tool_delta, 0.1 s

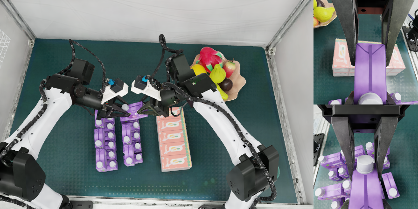R -41 682 282, -82 56 -11, 3 24 97, 29. L -88 698 279, 88 46 -13, -1 -25 -97, 29. Camera 907, 1 92 39, 100 -2 0

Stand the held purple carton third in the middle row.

R499500501500500500495 L503499500501500501495
